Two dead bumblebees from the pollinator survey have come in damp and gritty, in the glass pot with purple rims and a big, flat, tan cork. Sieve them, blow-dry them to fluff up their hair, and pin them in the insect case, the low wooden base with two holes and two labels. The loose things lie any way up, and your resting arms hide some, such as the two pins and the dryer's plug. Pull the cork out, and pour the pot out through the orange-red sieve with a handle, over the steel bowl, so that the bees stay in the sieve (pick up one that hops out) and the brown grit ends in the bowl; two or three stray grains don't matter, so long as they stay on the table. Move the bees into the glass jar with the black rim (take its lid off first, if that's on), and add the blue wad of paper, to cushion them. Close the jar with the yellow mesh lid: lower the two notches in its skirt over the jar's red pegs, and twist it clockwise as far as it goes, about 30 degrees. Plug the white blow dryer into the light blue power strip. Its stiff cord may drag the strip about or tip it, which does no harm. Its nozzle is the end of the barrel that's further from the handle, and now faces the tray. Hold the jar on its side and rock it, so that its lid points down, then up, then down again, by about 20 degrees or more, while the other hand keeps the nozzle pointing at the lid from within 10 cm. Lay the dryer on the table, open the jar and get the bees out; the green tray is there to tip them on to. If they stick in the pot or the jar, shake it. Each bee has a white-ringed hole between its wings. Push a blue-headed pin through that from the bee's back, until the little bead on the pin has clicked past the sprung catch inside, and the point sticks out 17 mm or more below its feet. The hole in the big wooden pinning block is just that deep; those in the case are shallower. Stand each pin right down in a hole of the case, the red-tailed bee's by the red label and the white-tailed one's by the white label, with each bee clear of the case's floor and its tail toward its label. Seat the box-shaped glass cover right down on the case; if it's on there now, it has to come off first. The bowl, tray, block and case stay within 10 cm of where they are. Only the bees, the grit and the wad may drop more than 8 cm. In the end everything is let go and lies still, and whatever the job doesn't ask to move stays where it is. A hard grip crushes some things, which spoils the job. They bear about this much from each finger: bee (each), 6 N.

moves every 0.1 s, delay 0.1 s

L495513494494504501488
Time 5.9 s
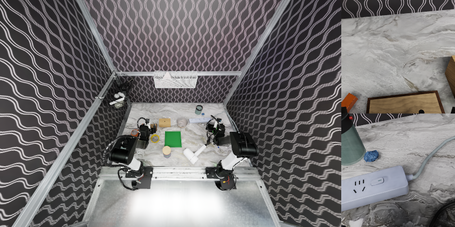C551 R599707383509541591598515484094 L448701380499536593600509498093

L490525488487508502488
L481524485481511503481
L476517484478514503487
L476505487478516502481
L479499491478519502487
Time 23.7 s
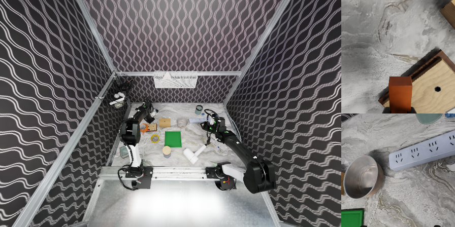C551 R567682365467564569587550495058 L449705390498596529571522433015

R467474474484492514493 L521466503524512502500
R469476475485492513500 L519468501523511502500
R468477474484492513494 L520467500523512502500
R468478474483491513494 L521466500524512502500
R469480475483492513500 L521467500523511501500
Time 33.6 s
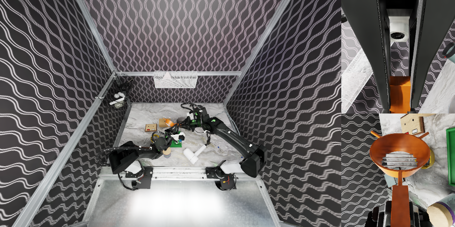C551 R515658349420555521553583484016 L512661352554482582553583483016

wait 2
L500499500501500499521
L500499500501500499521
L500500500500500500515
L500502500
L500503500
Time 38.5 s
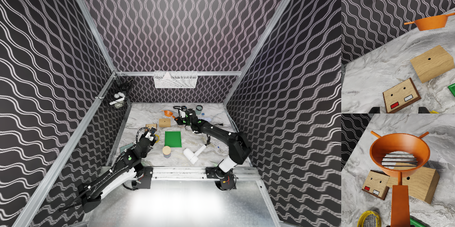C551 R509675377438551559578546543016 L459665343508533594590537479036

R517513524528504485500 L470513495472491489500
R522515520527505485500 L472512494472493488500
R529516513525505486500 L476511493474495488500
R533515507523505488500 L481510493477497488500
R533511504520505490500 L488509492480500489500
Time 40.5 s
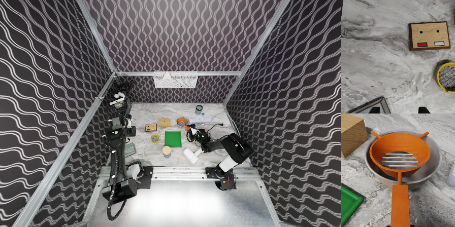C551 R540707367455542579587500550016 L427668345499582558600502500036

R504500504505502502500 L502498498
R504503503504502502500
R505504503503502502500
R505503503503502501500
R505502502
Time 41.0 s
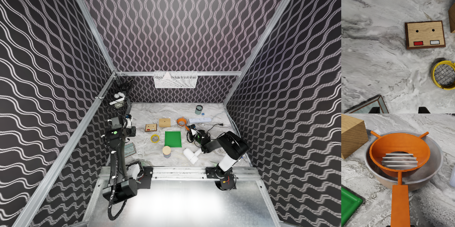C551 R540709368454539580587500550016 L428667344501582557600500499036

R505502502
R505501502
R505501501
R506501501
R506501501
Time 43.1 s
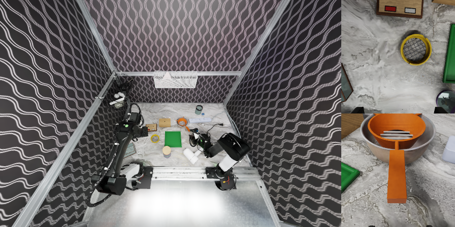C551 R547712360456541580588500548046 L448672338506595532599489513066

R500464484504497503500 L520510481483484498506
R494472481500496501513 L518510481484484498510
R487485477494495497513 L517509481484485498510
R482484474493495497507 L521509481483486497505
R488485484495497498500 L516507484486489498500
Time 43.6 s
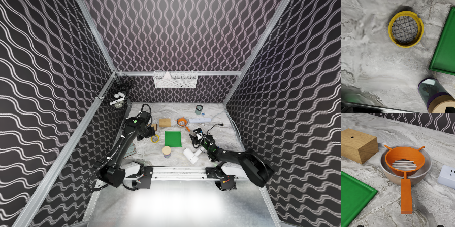C551 R545695353451531581585500552063 L458675335507598516595489528083

R486488483495499498509 L516508483486489498507
R482493478494500498510 L519507481485489497508
R474486471496499499506 L524508480483489497505
R484484482 L517507482485491498500
R486486484499503501507 L516507482485491498500
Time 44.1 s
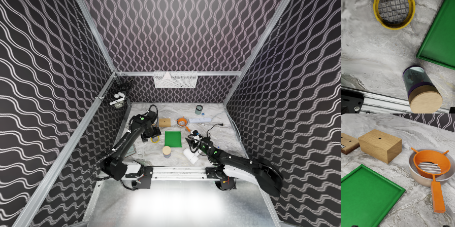C551 R535690344445534577581500558073 L467677332512599504591488539090

R484490481499504500507 L517506481484490498500
R475488472499502501500 L521507480483490497500
R481486480500503502500 L517506481485492499500
R484489483500505502508 L516506481484491499500
R482494480500505502508 L518505481484491498500
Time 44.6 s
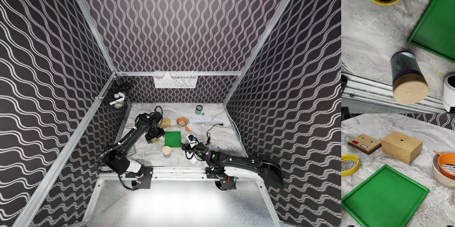C551 R526687333444534576581499559082 L476679330518598491587489549090

R475494473500503502505 L521507480482490498500
R480492479500503503500 L517507480484492499500
R482492481501504504507 L515506481484491499500
R480495479501504504507 L515506482484491498500
R473498472501502504500 L516508482482490498500
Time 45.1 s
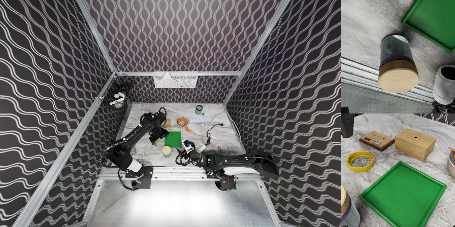C551 R517690322444535575579497561093 L483681326524595479581492558090

R478494478501503505500 L513508484484492499500
R479495481501504507500 L508506485488494500500
R478499480501503508500 L502503486491497501500
R474505475501501507500 L499502487492498502500
R479503479501501507500 L497503487493499503500
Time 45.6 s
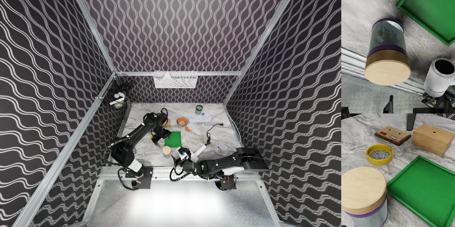C551 R509694313442535574578496563093 L488682326529592473578494563090

R484502486500502508500 L496503487493499504500
R488503491500502508500 L496504487493499504500
R489506492500502507500 L496503488493499504500
R490507492500501506500 L496503490494499503500
R492504493500501506500 L496503492496499502500
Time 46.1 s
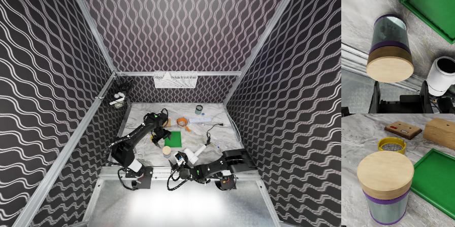C551 R504701308441533574577497563093 L488682324528591470577497563090

R494502494500500505500 L497502494
R495502495500500504500 L498501497
R497503495501500503500
R498506495
R498507494
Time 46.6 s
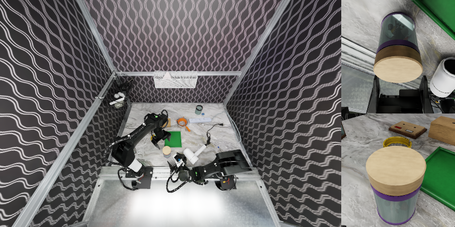C551 R501703306439530573577500564093 L487683322527591467577500564090

R499505495
R500502497
R500499498
R501499498
R501500498
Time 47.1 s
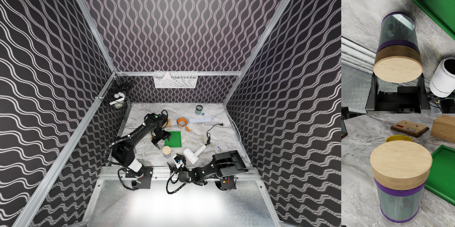C551 R501705305439529573577500564093 L487683322527591467577500564090

R501500498
R501500498
hold
hold
hold
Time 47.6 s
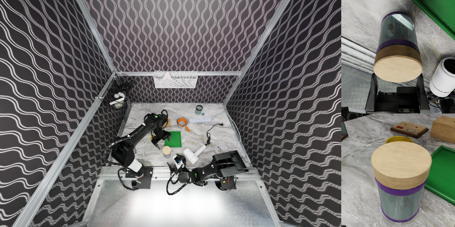C551 R501705305439529574577500564093 L487683322527591468577500564090

hold
hold
hold
hold
hold
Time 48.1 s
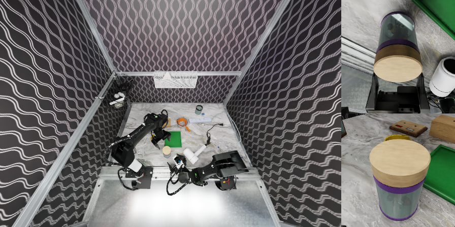C551 R501705305440529574577499563093 L487683322527591468577500564090

hold
R489501511 L505514499
R480503519 L509525499
R476504523 L511530499
R478504522 L511526500
R481502516500497502500 L510522500
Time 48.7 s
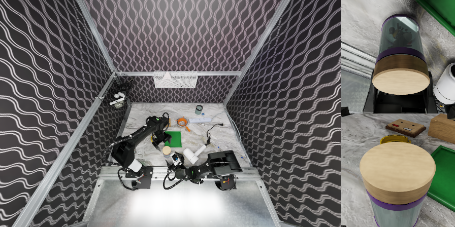C551 R497708311442530576579498561093 L488691320526591467578500563090

R483502513500496502500 L508520499
R486501511500496502500 L507515499
R488500510500497503500 L506511500
R489499508500497503500 L505509500
R489499508500497502500 L505508499
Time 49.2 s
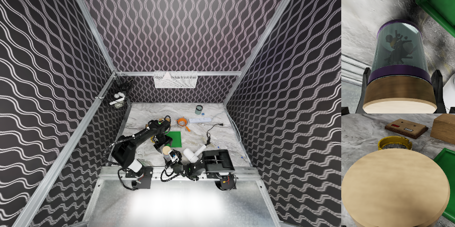C551 R494710315441530575579498562093 L489697318526591467578500563090

R489499508500497502500 L504507498
R490499508500498502500 L504507498
R491500507 L504506498
R493499505 L503503499
R495498503 L503501500
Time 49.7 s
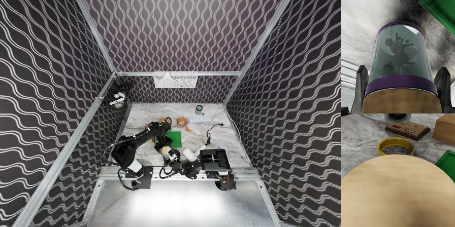C551 R491710318441530575578499562093 L490700317526591467578500563090

R496498502 L502499501
R496498502
R496498502
R496499502
R497499502
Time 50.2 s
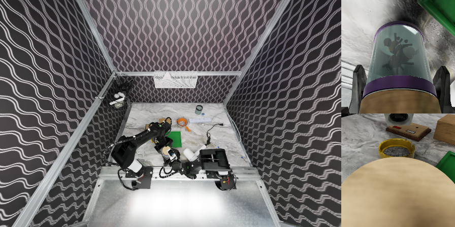C551 R491710318440529575578499563093 L490700317527591468577499564090

R498499501
hold
hold
hold
R500500500500500500491 L501500501500501500491
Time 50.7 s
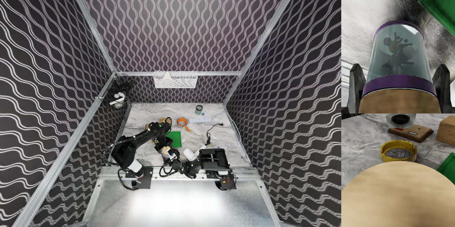C551 R490710319439529574577500564093 L491700317527591468577500564090

R500500500500500500491 L501500501500501500491
R500500500500500500482 L501500501500501500482
R500500500500500500482 L500500501500501500482
R501500500500500500482 L500500501500501500482
R500500500500500500482 L500500501500501500482
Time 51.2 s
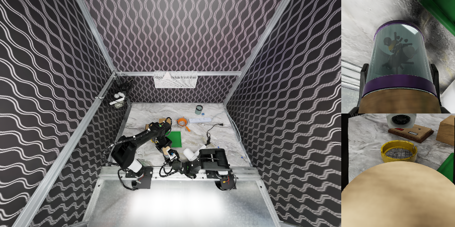C551 R490710318439529574577500564067 L491700317527591468577500564066

R500500500500500500482 L500500501500500500482
R501500501500500500482 L500500501500500501491
R501500500500500500491 L500500501500500501491
R501500500500500500491 L500500501500500500491
R501500500500500500491
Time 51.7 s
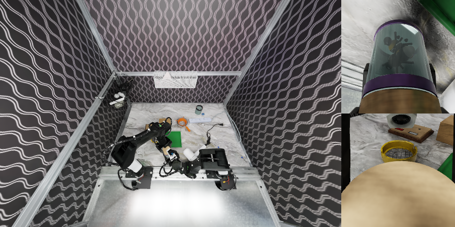C551 R490710319439529574577500564064 L491700317527591468577500564065

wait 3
R500501500 L501497501500494500490
L501494502500488500490
R500502500 L500491501500484500490
R500503500 L499487499501481499490
R501504500 L499484498501484499490
R502506499 L499482497501488498490
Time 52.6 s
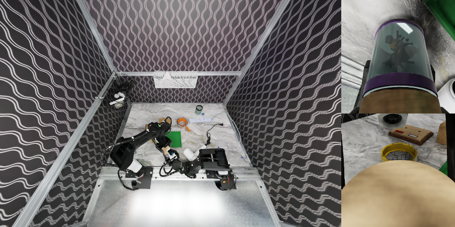C551 R489709319438527574577502564064 L490698317529591471569501572065

R503510499499500496490 L499485497500492498490
R504512499499500494490 L500485497500494498490
R503509499499500496490 L501485498500495498490
R502503500 L501486499499496499490
R502503500 L500486499499497499490
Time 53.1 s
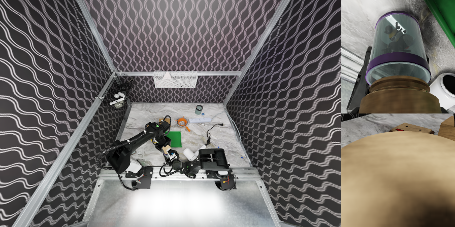C551 R490710319438528574577501564064 L491694318532591474564499577065

R502502500 L500489498
R502501500 L498493497
R502500500 L498496496
R502499500 L498496497
R502499500 L499496497
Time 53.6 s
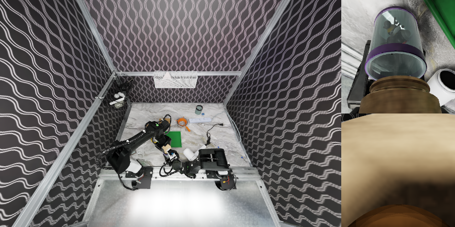C551 R490710319438528574577501564064 L491692318532591474564499577065

R501499500 L499496498
L499497498
L499497499
L499498499
hold
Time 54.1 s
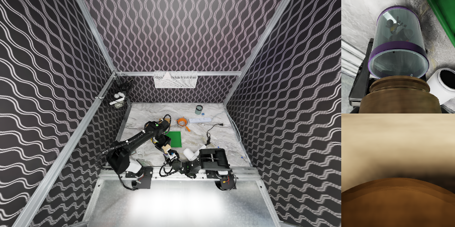C551 R490710319439529574577500564064 L491691317533591474562500578065

hold
hold
hold
hold
L487503506499495500490
L475506514499490500490
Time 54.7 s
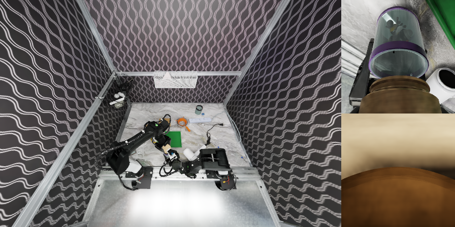C551 R490710319439530574577500564064 L491691318533591475562499579065

L464509519500487501490
L472510513500492502490
L472511513500493502490
L469512516500492502490
L461514521500489502490
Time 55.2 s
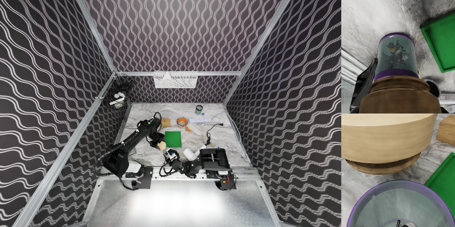C551 R490710319439530574577500564064 L480692324538590481546499589065

L471512514500493502490
L472512514500494502490
L469513515500493502490
L461515520499490502490
L470516515498493502490
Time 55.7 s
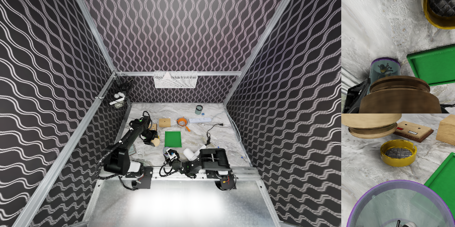C551 R490710319439530574577500564064 L467693332542590490529497596065

L472517515498494502490
L469516517499493502490
L462516523499489502490
L470514519500493502490
L471513521501493503490
